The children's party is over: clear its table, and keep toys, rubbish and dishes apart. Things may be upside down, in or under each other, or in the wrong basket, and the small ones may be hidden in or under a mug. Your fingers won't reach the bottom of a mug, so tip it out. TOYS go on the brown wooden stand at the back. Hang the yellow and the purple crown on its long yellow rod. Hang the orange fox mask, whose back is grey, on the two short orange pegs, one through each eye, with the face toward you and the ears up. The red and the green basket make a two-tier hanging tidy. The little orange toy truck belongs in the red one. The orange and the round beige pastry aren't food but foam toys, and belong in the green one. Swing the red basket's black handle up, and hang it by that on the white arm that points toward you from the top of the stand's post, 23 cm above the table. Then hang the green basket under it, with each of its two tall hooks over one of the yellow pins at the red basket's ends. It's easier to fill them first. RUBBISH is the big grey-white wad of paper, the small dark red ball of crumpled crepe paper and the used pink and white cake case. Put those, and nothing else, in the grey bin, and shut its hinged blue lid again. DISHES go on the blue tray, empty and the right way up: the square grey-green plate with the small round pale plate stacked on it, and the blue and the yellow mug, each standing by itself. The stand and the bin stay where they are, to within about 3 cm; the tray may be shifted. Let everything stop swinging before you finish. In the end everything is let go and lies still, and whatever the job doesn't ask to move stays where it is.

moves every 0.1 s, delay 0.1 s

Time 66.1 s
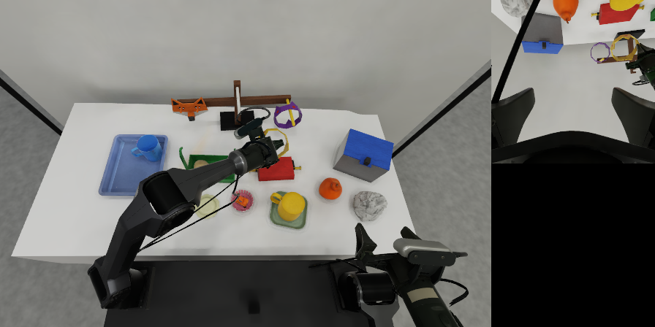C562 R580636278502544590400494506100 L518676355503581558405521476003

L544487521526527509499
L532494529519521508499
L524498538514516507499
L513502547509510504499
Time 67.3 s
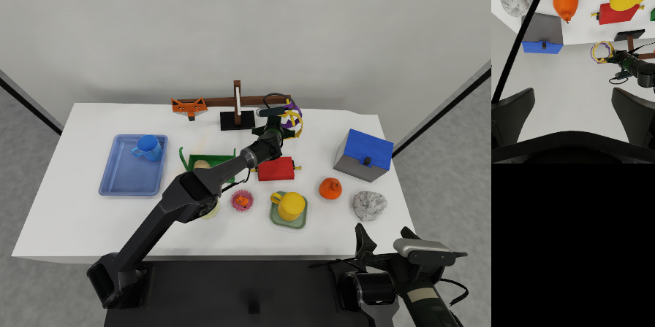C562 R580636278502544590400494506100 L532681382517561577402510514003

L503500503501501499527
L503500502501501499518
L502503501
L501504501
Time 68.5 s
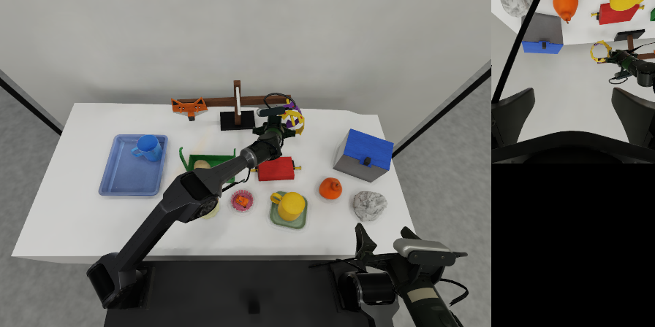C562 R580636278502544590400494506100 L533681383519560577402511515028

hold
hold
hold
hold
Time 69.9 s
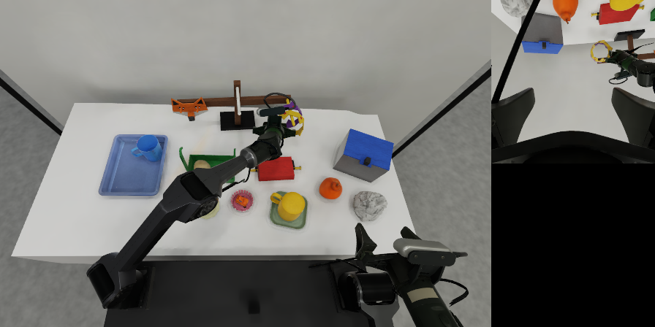C562 R580636278502544590400494506100 L533681383519560578402511515028

hold
hold
hold
hold
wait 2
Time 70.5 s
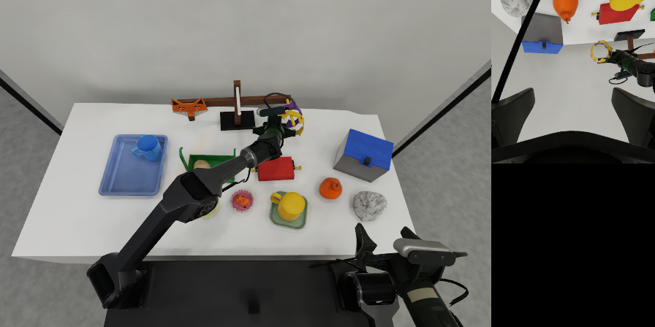C562 R580636278502544590400494506100 L533681383519560578402511515028

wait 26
R502499506494498495500 L499498496
R504498513489497491500 L497495491
R506498526480493483500 L496492488
R509499536473489477500 L498488486
R508504544470486474500 L496481485
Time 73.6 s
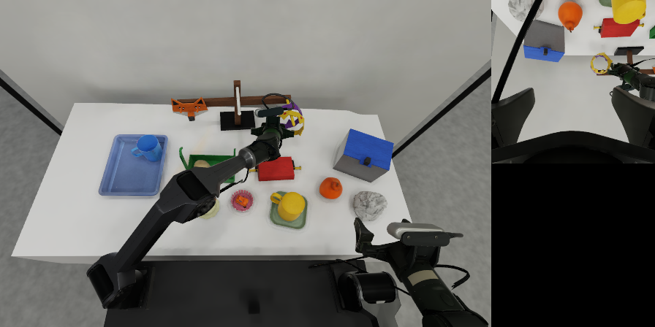C562 R581637284503558581400504501100 L531680381518561577402511514028

R508509548470484473500 L492477485501500500500
R506517548471482475500 L484466495502497499500
R503521549472481477500 L477458505504495498500
R502528548473481478500 L469453513504493498500
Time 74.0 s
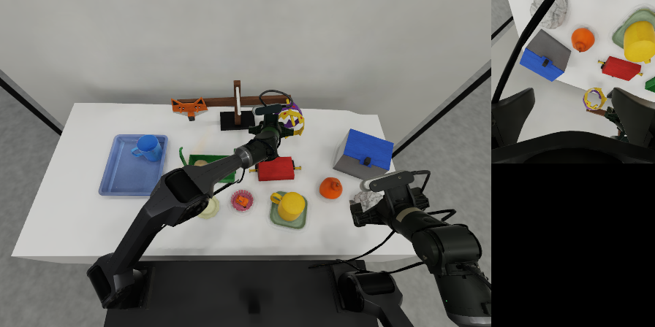C562 R582642301511583554408529473100 L528668378519559579402514513028

R501532547473480478500 L462453517504491499500
R500539543473480480500 L449453520503489500500
R499543540474480481500 L438453522502488501500
R499548535474480483500 L430454521501487501500
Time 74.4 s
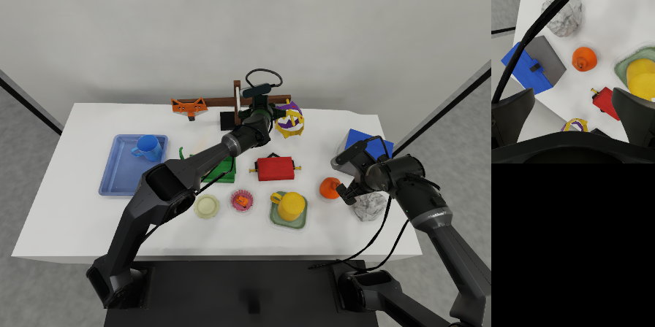C562 R582653315520593532423535447100 L517653385514554583402517506028

R499551532474479483500 L426458518500488502500
R499554527474479484500 L424463512499488503500
R499557524475479485500 L423467508498488503500
R499558518476480487500 L421471503497488503500
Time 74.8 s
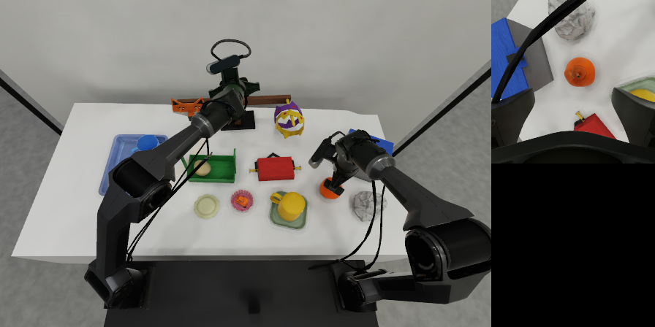C562 R580674327532594507447525419100 L490635392501552585402517490028

R500558514476480488500 L420473499497489503500
R501552508478482489500 L419476493496489503500
R502546505481484491500 L418478489495489503500
R503535501485488492500 L419481483495490503500
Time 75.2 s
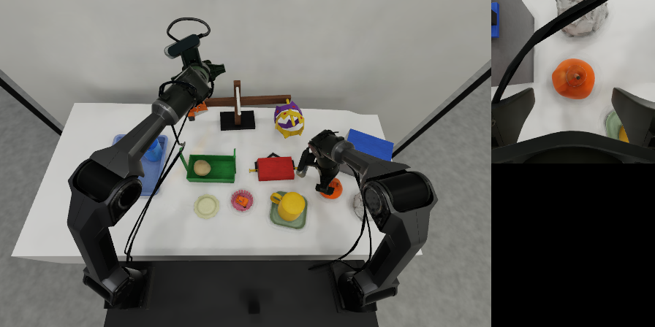C562 R579692331541591493464510407100 L467626393491553584404516479028

R503526500488491494500 L419484478494490504500
R503513500493494496500 L421488471494491504500
R503504500496497497500 L423490467494491503500
R503498499498498498500 L426493460494492503500
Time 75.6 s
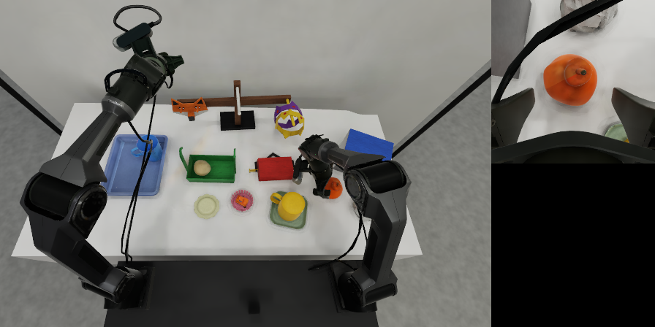C562 R579701331546588487473500404100 L440618386480556580406513468028

R503497499 L428495456494492502500
R503497499498499498500 L433498450494492502500
R503498499 L436500447494493502500
R503498499 L442503441495493502500
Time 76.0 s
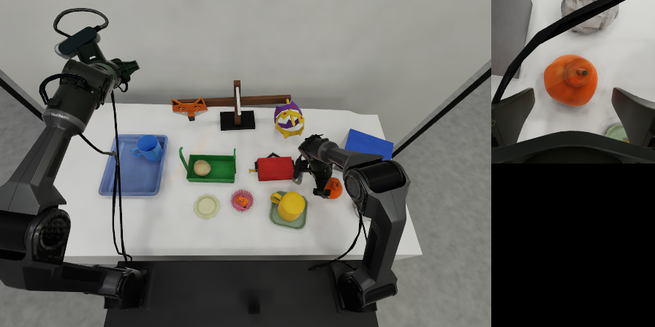C562 R580701331546588487474500404100 L415614372471559575410510458028

R502499499 L446506438496493502500
L452509435497493502500
L457510433498494502500
L464514430498494503500
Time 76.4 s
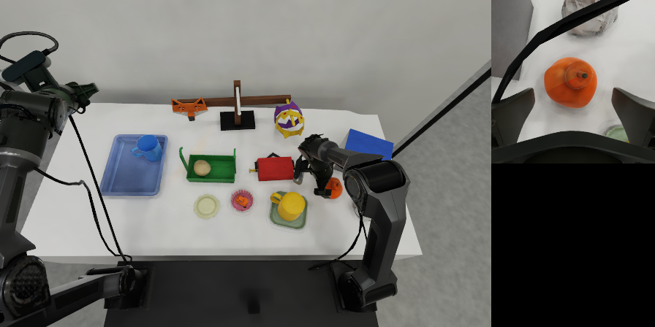C562 R580700331547587487474499403100 L396614350463562569414507449028

L469517429499493503500
L477522428500492503500
L482525428501492504500
L488529429501491505500
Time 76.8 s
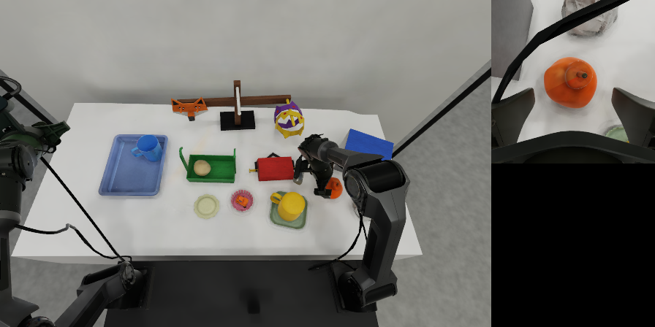C562 R580700331547587486474499403100 L385619325454561565420504440028

L493532432501491505500
L498533442502491505500
L501532452502492506500
L503526466502493505500
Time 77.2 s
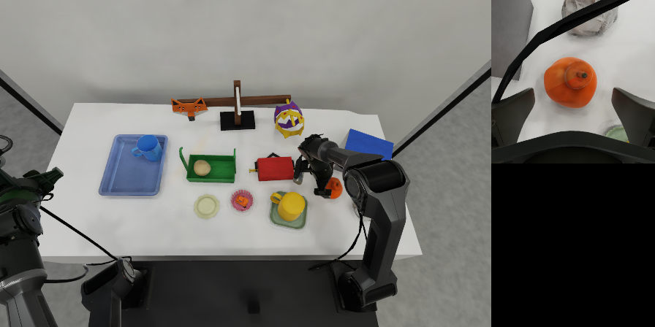C562 R580700331547587486474499403100 L382629302444557560427501431028

L502521474501494504500
L501512486501497502500
L499508493
L500505498
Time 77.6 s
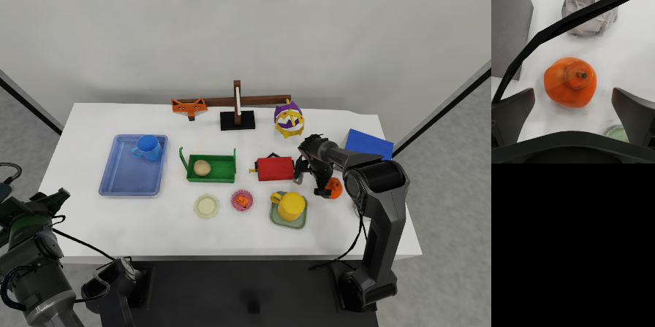C562 R580700331547587486474499403100 L383633293437552558432499427028

L501504501
L501504501
L500504500
L500503500
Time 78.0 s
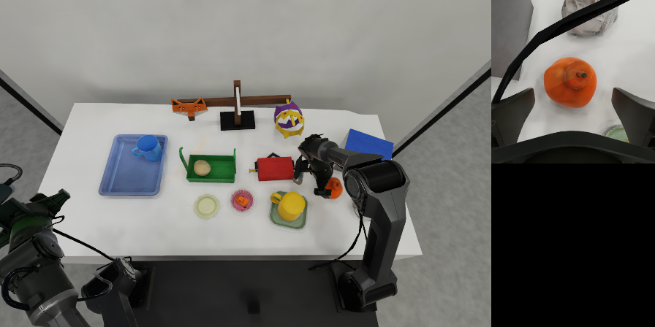C562 R580700331547587486474499403100 L383634293438552558432499427028

L500502500
hold
hold
hold
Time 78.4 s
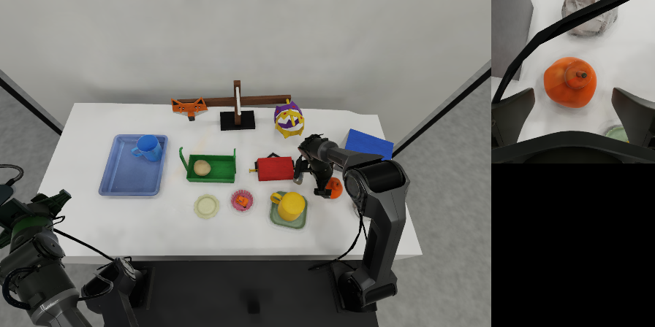C562 R580700331547587486474499403100 L383634293438552558431499427028

hold
hold
R506511498
R513521496
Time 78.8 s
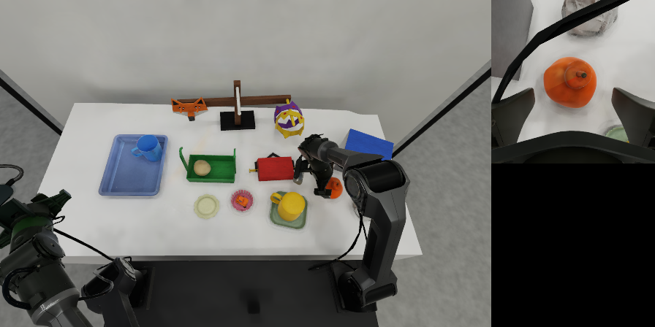C562 R580700331548587486474499403100 L383634293438552558431499427028

R514526495
R515526495
R510517497501501500495
R506509498502501500495
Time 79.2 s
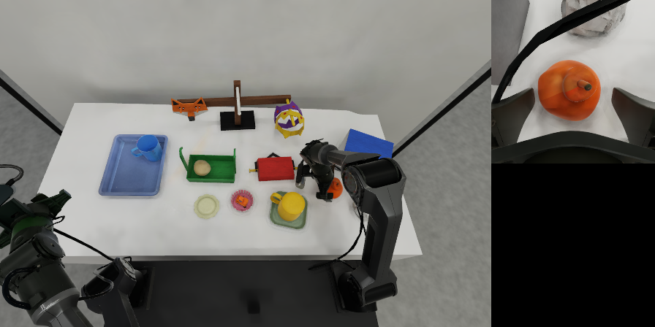C562 R584707330548586486476498403099 L383634293438552558431499427028

R503504498501501500490
R502503498501501501490
R502503498501501501490
R502503498501501501490
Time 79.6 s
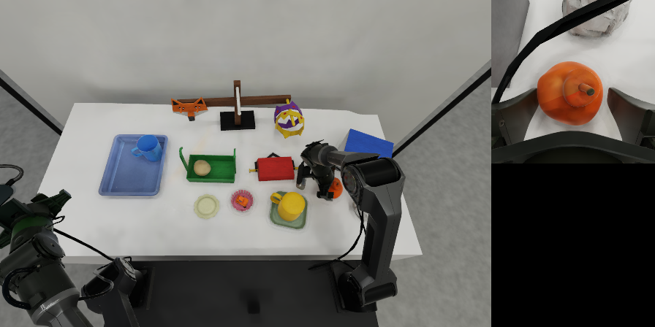C562 R584708330549586487476499403087 L383634293438552558431499427028

R502502498501502501490
R501501498500501500490
R501500499500501500490
R500500499500500500490
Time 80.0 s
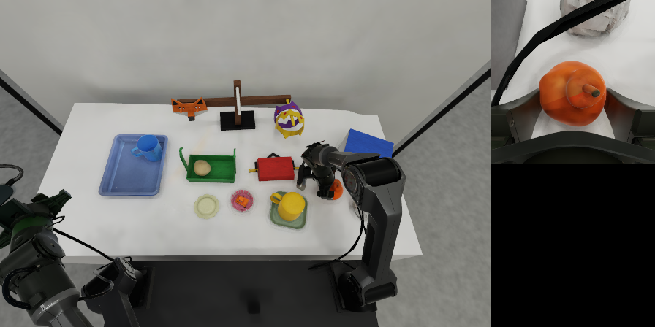C562 R585709330548587487475499403074 L383634293438552558431499427028

R500500500500500500490
R500500500500500500490
R500499500500500500495
R500500500500500500495
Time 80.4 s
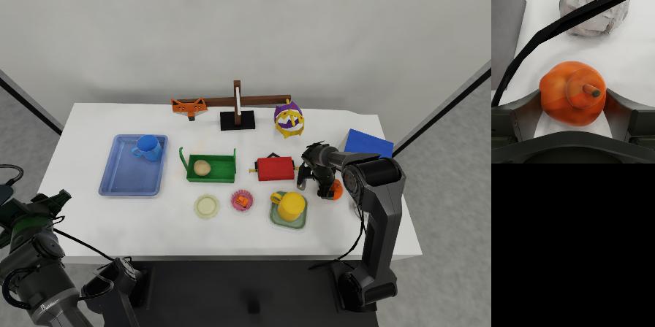C562 R585709329548587487475499403071 L383634293438552558431499427028

R500491500500500500495
R500482500500500500505
R500475500
R500471498
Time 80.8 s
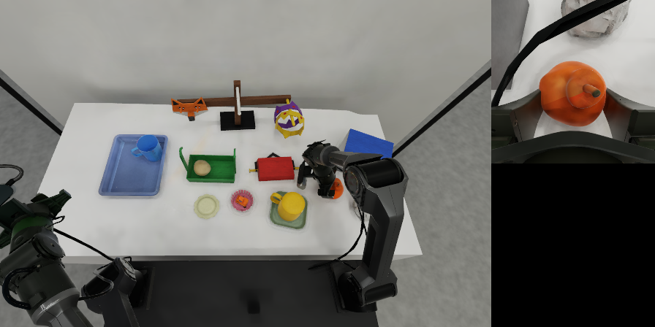C562 R585706330548587488475501403071 L383634293438552558431499427028

R500479498
R500488499
R499494500
R499495501
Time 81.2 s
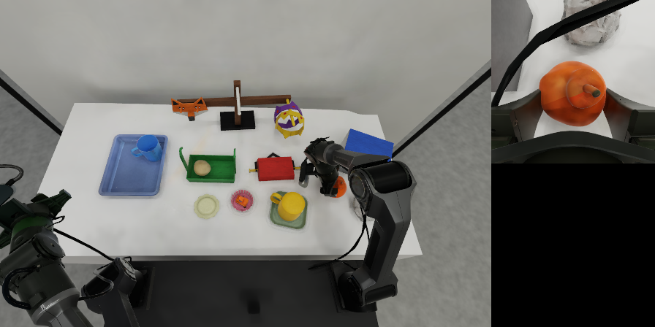C562 R585701329548587488475500403071 L383634293438552558431499427028

R499495501
R499495501
R499496501
R499497502
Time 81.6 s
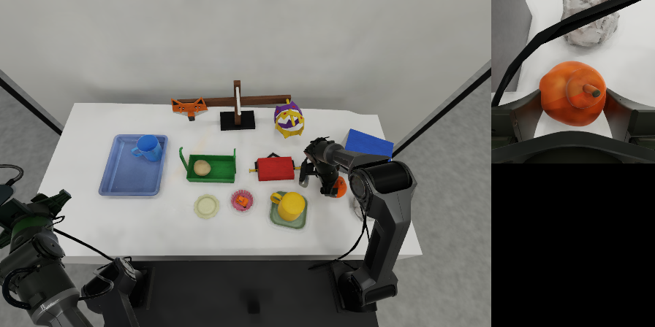C562 R585700329548587487475499403071 L383634293438552558431499427028

R499498501
R499499501
hold
hold
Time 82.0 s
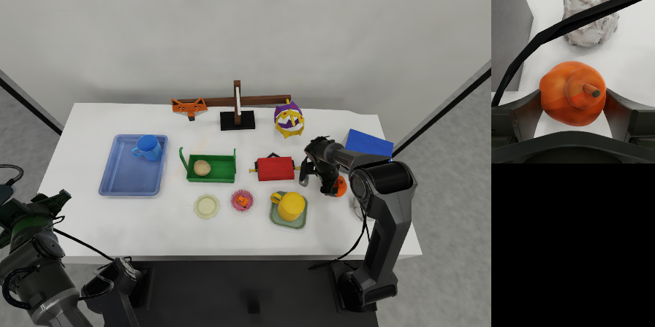C562 R585700329548587487475499403071 L383634293438552558431499427028

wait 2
R492492508503497500500
R485484517505493501500
R471469530510488501500
R460457539513483501500
R452450542515481502500
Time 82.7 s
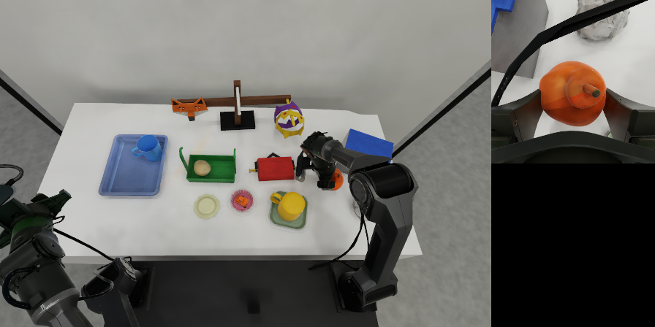C562 R579694336548588497482506402071 L383634293438552558431499427028

R450447541515481502500
R448449539515482502500
R446450537516482503500
R444450534517482504500
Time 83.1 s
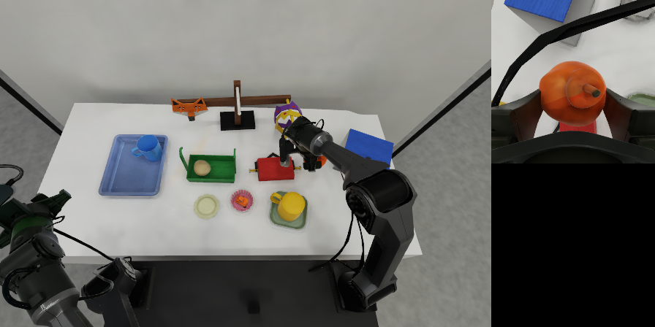C562 R561677350542588522502523403071 L383634293438552558431499427028

R442450532517482504500
R439449528517482504500
R437448525516482504500
R435450520516481504500
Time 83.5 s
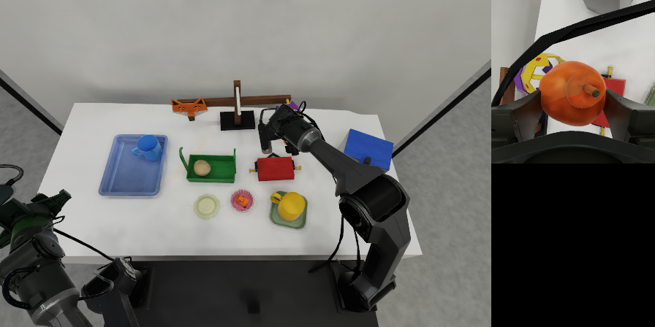C562 R542661360530584545519541411071 L383634293438552558431499427028

R433453516515481504500
R433462508513481502500
R432469502512482501500
R438483494508482498500
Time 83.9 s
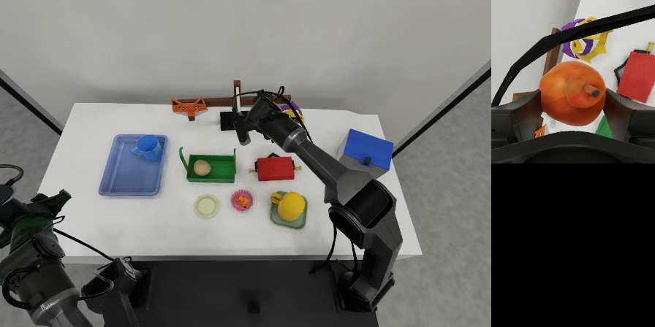C562 R520645364515577563534556424071 L383634293438552558431499427028

R443494489506482496500
R444510487505480495500
R442520487505477496500
R444533488504476497500
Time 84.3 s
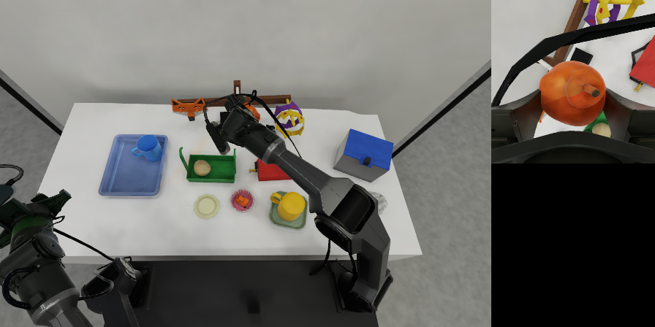C562 R501643359503573568550558436071 L383634293438552558431499427028

R449545486502477496500
R460557486499479496500
R469563486497482496500
R475561487496485496500
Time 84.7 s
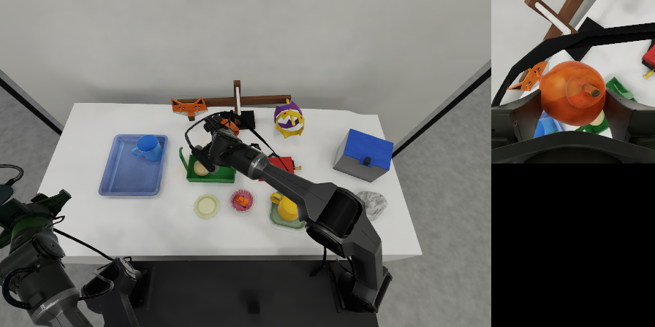C562 R487657354490573567566555449071 L383634293438552558431499427028

R478558489495487496500
R483550492494490495500
R487544494494493495500
R491540496493496495500
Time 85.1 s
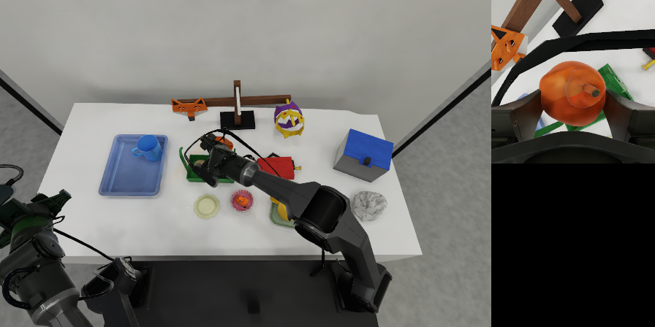C562 R483676351488579561575547453071 L383634293438552558431499427028

R492536499494498495500
R494534500493499494500
R497536499493499493500
R498538498492499493500
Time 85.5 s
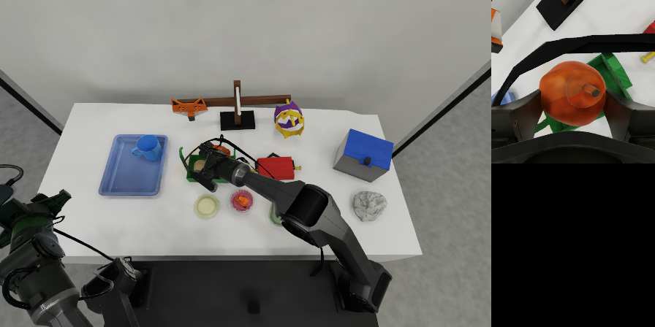C562 R481687350492584554579538452071 L383634293438552558431499427028

R498539498492499493500
R499536499493499494500
R500533500493500494500
R501525501495500495500
